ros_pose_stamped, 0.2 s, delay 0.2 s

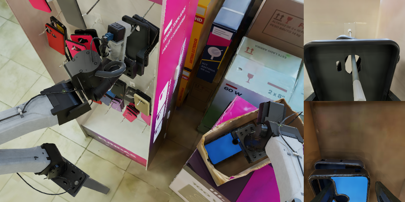R 405 -185 40, 15 8 -99, -53 -83 -15, 61. L 385 221 335, 100 -1 -3, -1 -100 -1, 77. Camera 65 -33 809, 37 24 -90, 54 -84 0
right_pose: {position: {x: 0.4054, y: -0.1847, z: 0.0398}, orientation: {x: -0.956, y: 0.282, z: -0.060, w: 0.061}}
right_gripper: {position: 0.0611}
left_pose: {position: {x: 0.3852, y: 0.2211, z: 0.3352}, orientation: {x: -0.719, y: 0.008, z: -0.695, w: 0.001}}
left_gripper: {position: 0.0766}

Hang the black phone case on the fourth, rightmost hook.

right_pose: {position: {x: 0.4081, y: -0.1833, z: 0.0438}, orientation: {x: -0.955, y: 0.282, z: -0.063, w: 0.064}}
right_gripper: {position: 0.0557}
left_pose: {position: {x: 0.3903, y: 0.2221, z: 0.3430}, orientation: {x: -0.713, y: 0.008, z: -0.701, w: -0.004}}
left_gripper: {position: 0.0615}
